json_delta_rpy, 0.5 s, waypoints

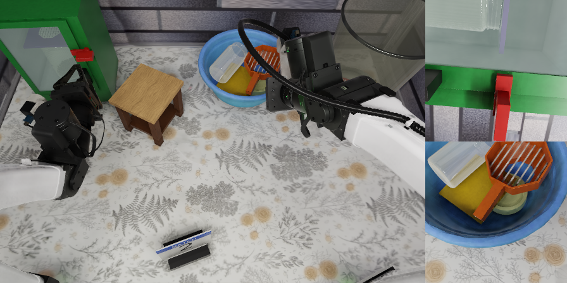R 416 -154 203, 70 11 -70, 16 -99 0, 0. L 448 276 197, 99 12 -1, 0 10 100, 45. Camera -3 -2 709, 49 -2 -87, 0 -100 2

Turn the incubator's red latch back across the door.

{"right": {"position": {"x": -0.5, "y": 0.6, "z": -0.2}, "rotation": {"roll": 0.4, "pitch": -0.4, "yaw": 0.1}}, "left": {"position": {"x": -22.8, "y": -4.2, "z": 4.6}, "rotation": {"roll": 1.6, "pitch": -1.0, "yaw": 0.0}, "grip": 0.47}}
